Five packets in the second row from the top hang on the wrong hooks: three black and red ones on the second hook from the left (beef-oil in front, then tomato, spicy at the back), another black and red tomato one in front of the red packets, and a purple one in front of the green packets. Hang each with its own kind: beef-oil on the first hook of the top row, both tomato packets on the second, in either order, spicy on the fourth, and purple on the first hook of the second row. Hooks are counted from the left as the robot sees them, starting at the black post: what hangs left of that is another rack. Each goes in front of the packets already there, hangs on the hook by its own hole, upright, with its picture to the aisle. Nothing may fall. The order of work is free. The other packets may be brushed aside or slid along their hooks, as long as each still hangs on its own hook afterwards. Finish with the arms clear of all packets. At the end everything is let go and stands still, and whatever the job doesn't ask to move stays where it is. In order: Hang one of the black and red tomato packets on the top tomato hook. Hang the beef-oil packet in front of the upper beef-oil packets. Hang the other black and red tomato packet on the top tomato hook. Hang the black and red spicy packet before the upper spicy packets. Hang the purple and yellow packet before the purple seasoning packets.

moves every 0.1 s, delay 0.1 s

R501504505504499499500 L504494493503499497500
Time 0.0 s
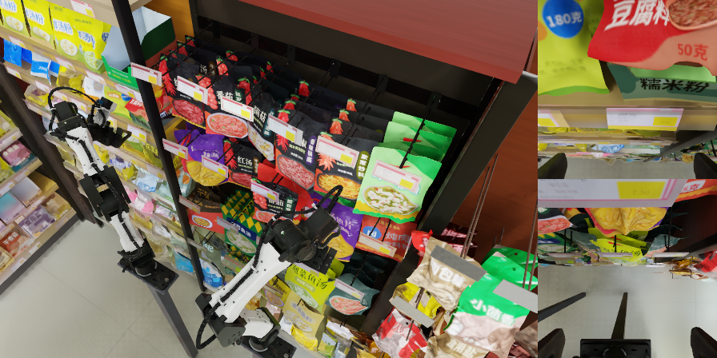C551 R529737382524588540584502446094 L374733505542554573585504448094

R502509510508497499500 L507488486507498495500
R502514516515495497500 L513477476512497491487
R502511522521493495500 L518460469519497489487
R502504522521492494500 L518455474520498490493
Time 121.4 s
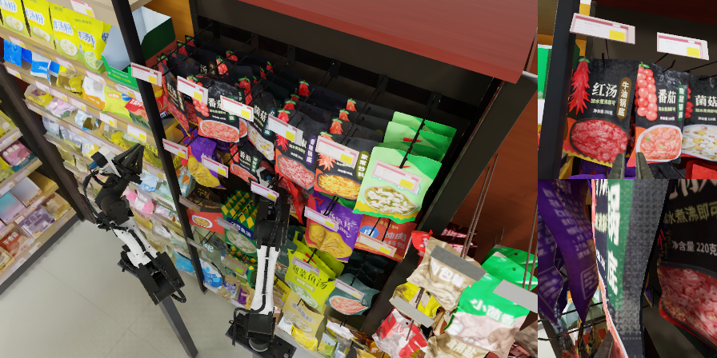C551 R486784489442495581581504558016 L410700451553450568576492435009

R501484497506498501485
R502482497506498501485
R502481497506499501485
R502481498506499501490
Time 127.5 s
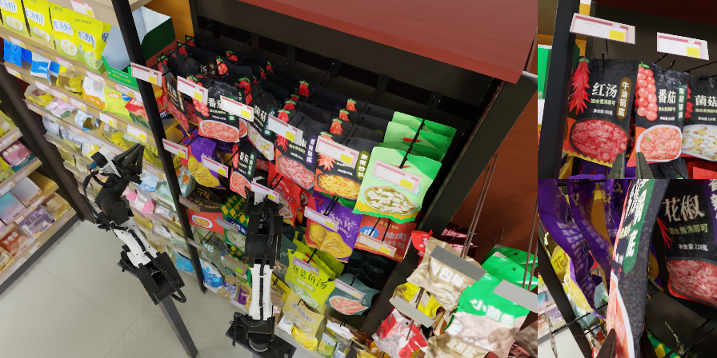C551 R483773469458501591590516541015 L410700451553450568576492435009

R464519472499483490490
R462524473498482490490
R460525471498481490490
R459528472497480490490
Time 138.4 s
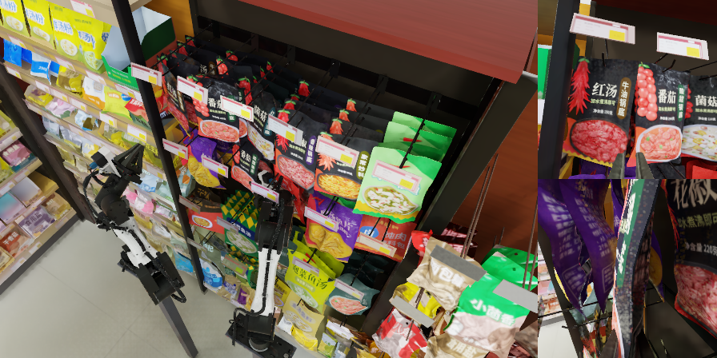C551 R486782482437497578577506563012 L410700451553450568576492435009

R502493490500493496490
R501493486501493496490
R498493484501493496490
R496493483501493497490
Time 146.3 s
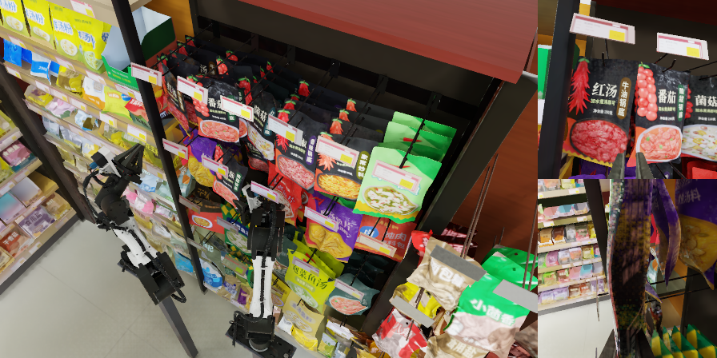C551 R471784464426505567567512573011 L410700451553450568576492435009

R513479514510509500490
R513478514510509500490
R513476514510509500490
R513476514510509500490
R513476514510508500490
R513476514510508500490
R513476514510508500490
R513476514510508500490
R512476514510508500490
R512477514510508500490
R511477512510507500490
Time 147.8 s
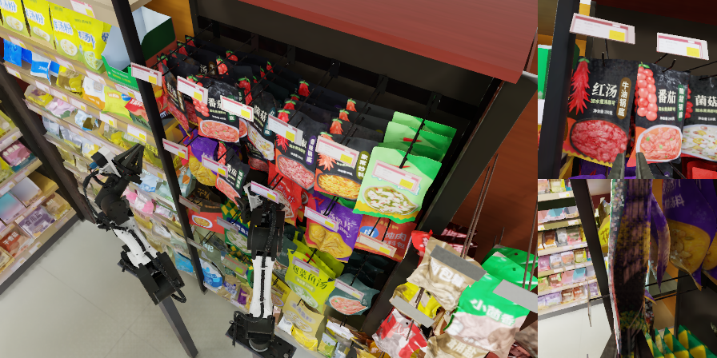C551 R473783466430503572571512569011 L410700451553450568576492435009

R503483504508501499490
R503484504508501499490
R502484504508501499490
R502484504508501499490
R502484503508501499490
R502484503508501499490
R502485503508501499490
R502485503507501499490
R502485503507501499490
R502485503507501499491
R501485503507501499490
R501485503507501499490
R501486503507501499490
R501486502507501499491
R501486502507500499491
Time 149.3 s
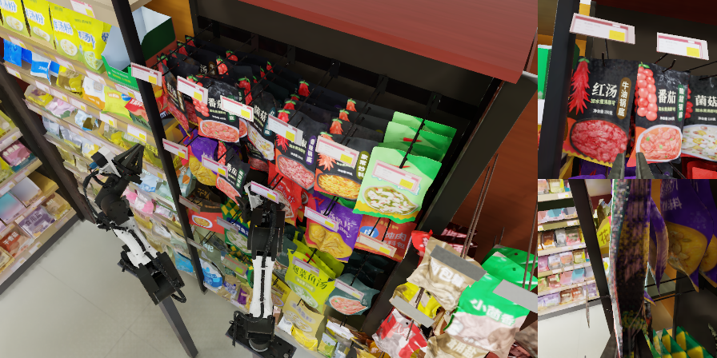C551 R473783467431503572572512569011 L410700451553450568576492435009

R501486502507500499491
R501486502507500500491
R500486501507500500491
R500486501507500500491
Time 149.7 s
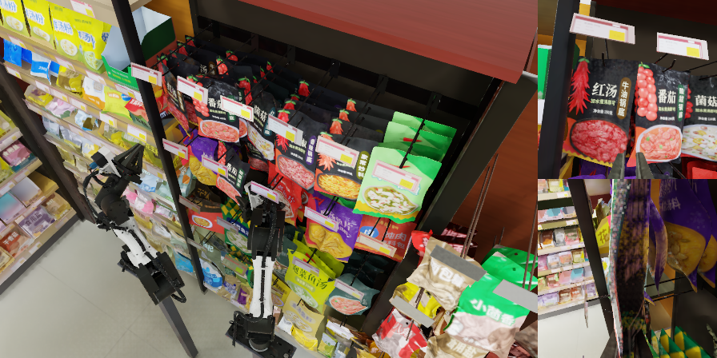C551 R474783467431504572572511568011 L410700451553450568576493435009

R500486500507500500491
R500487500507500500491
R499486500507500500491
R499487500507500500491
R499487500507500500491
R499487500507500500491
R499487499507500499491
R499487499507500499491
R499488499507500499491
R499490497506499499491
R498492495505499499491
R498496492503497499491
R497499488502496499491
R495499483500495499491
R494498477499494498491
R492498472498493498491
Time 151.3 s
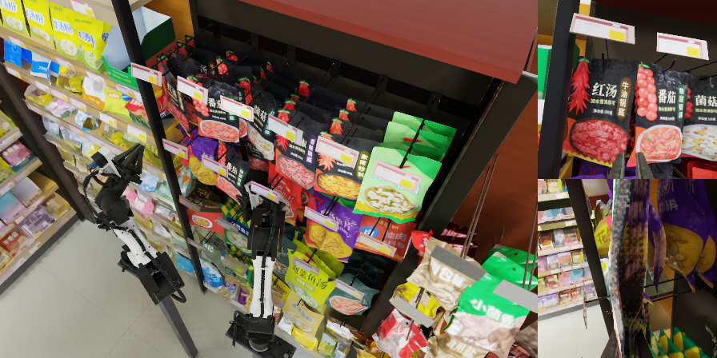C551 R474782467431504572572513568010 L410700451553450568576493435009

R491498468498493497491
R491499470500493497491
R491500470502492497491
R490500471503492497491
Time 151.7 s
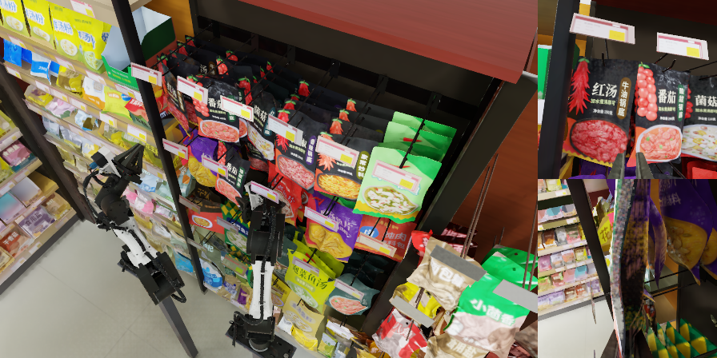C551 R474782464431508572572517567010 L410700451553450568576493435009

R489501470503491496491
R488501469503490496491
R487501469503490496491
R487502468504489496491
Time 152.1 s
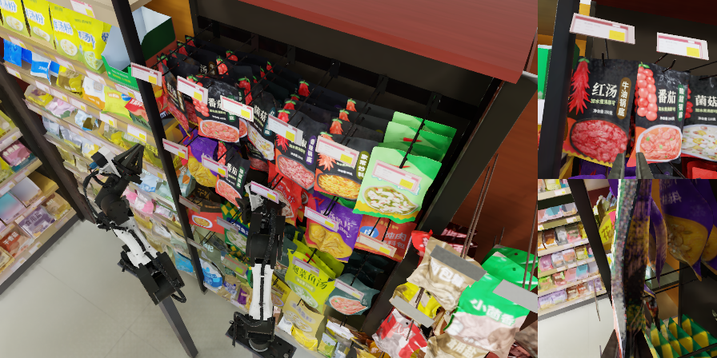C551 R474781462431510572572520566010 L410700451553450568576493435009

R487502469505489496491
R487503472505489496491
R486504473506489496491
R486504474506489496491
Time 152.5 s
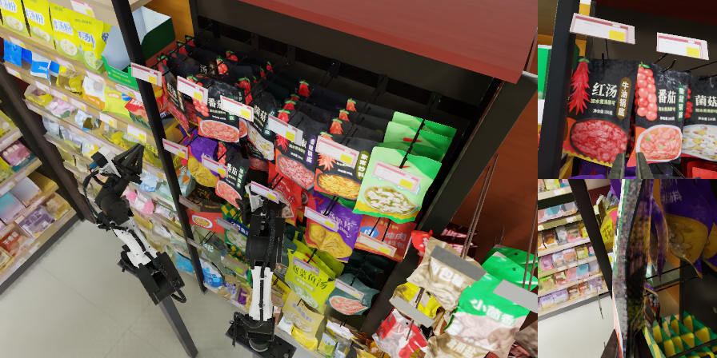C551 R474780461432510572573520566010 L410700451553450568576493435009

R486504474506489496491
R486504474506489496491
R487505476506489496491
R487506479506489496491
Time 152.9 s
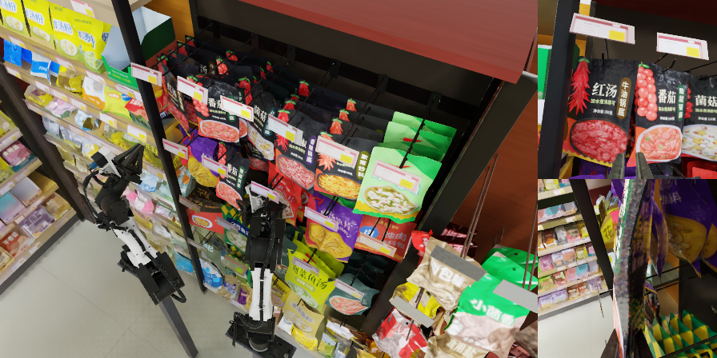C551 R475780459432510573573519565010 L410700451553450568576493435009

R485506482505489496491
R485506484504489497491
R485506485503489498491
R485506486502489499491
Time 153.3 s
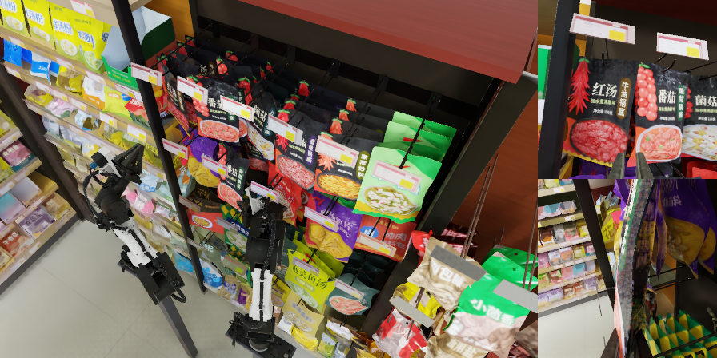C551 R475780458432510573574514566010 L410700451553450568576493435009

R485505487501490500491
R487504491500491501491
R489504492499492501491
R490503494499494501490
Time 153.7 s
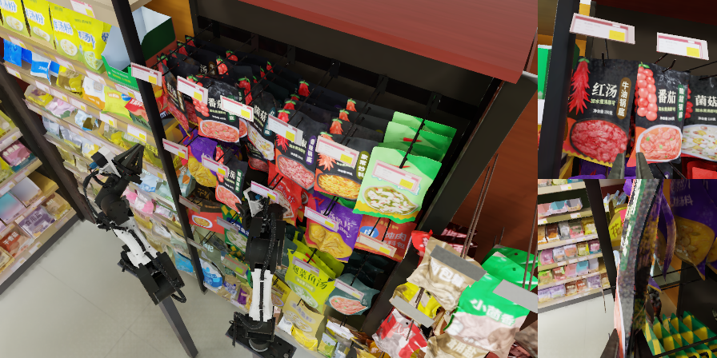C551 R474780456430509570571513569011 L410700451553450568576493435009

R491503495499494500490
R493503497499496500491
R494503498499497500490
R495503499
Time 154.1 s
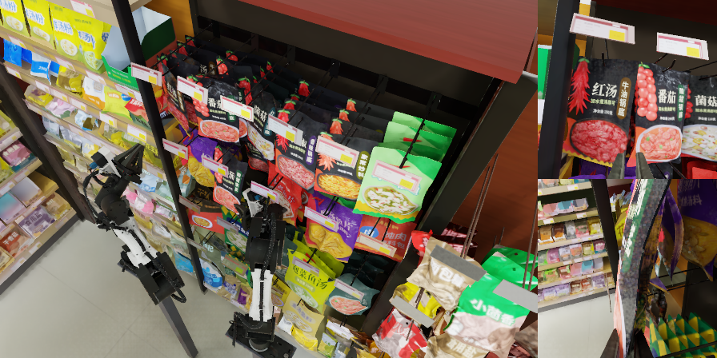C551 R473780455427509568569514571011 L410700451553450568576493435009

R496503500
R496503500
R497503501
R497503501
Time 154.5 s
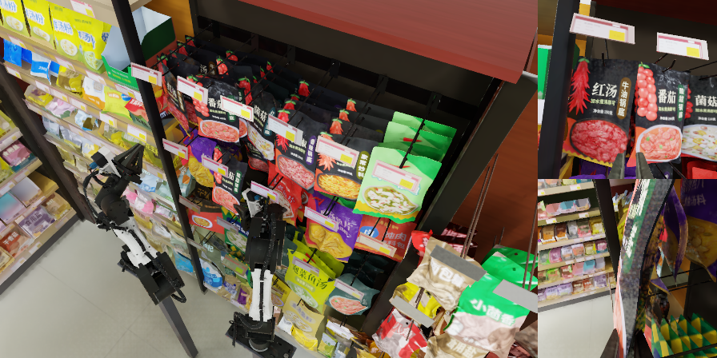C551 R472780455427509567568514572011 L410700451553450568576493435009

R498503501
R499503501
R499503501
R500503502
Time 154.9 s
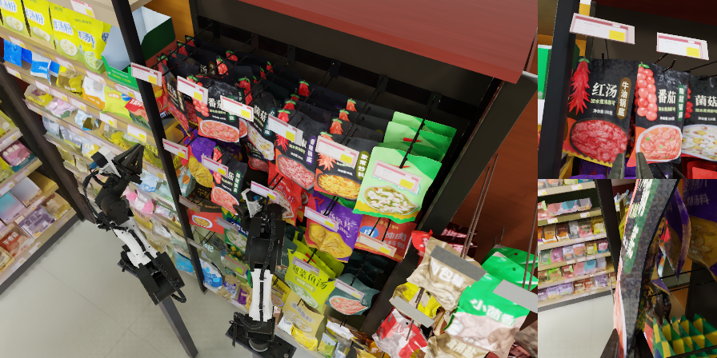C551 R472780455426509567567514573011 L410700451553450568576493435009

R500503502
R501502502
R501502502
R502502502
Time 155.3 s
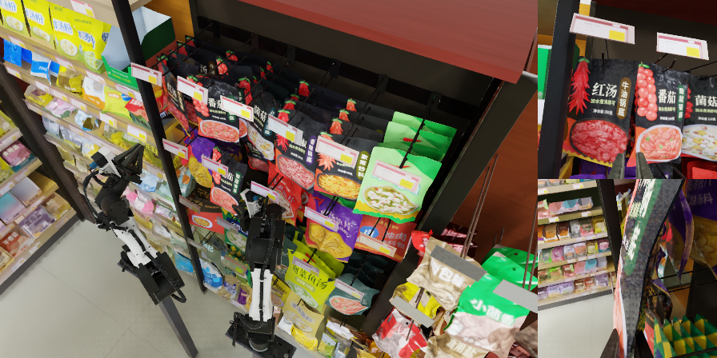C551 R471780454425509566567513573011 L410700451553450568576493435009

R502501503
R503501503
R503501503
R504501503
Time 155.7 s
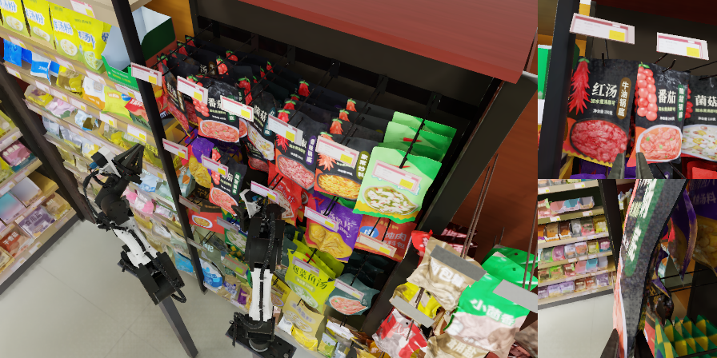C551 R470780454425509565566513574011 L410700451553450568576493435009

R504500503
R504500503
R505500503500502500490
R507500504501501499490
R507501501503500498490
R506501499504499498490
